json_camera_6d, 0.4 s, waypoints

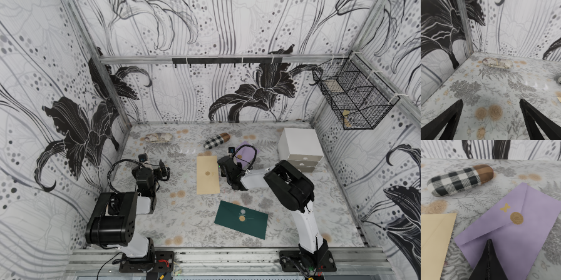R 104 126 1033, 2 -25 97, 100 -1 -2, 0. L -283 116 935, -20 -52 83, 97 -20 11, 92. Camera 892, -2 -64 -77
{"right": {"position": [0.104, 0.126, 1.033], "rotation": [-0.013, -0.968, -0.252, 1.000, -0.007, -0.025], "gripper": 0.000}, "left": {"position": [-0.283, 0.116, 0.935], "rotation": [-0.108, -0.829, -0.548, 0.974, -0.199, 0.108], "gripper": 0.092}}

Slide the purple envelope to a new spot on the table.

{"right": {"position": [0.108, 0.134, 1.037], "rotation": [-0.015, -0.970, -0.244, 1.000, -0.008, -0.030], "gripper": 0.000}, "left": {"position": [-0.283, 0.115, 0.935], "rotation": [-0.108, -0.829, -0.548, 0.974, -0.199, 0.108], "gripper": 0.092}}
